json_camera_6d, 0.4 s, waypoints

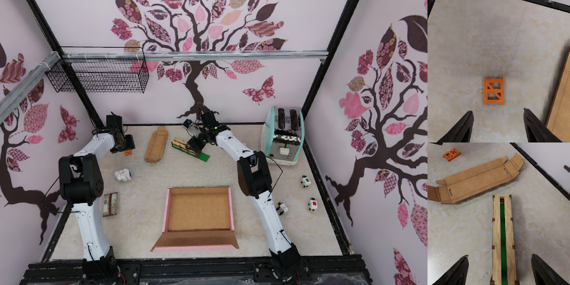R -109 -1 1044, -65 20 74, 47 -66 59, 72. L -438 19 1051, -16 17 97, 95 -23 20, 58. Camera 879, 0 -65 -76
{"right": {"position": [-0.109, -0.001, 1.044], "rotation": [-0.599, -0.729, -0.332, 0.473, -0.656, 0.588], "gripper": 0.072}, "left": {"position": [-0.438, 0.019, 1.051], "rotation": [-0.260, -0.957, 0.130, 0.952, -0.232, 0.198], "gripper": 0.058}}

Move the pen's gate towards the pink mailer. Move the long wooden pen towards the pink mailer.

{"right": {"position": [-0.116, 0.008, 1.073], "rotation": [-0.596, -0.725, -0.346, 0.473, -0.665, 0.578], "gripper": 0.072}, "left": {"position": [-0.449, 0.030, 1.082], "rotation": [-0.259, -0.957, 0.133, 0.953, -0.231, 0.199], "gripper": 0.058}}
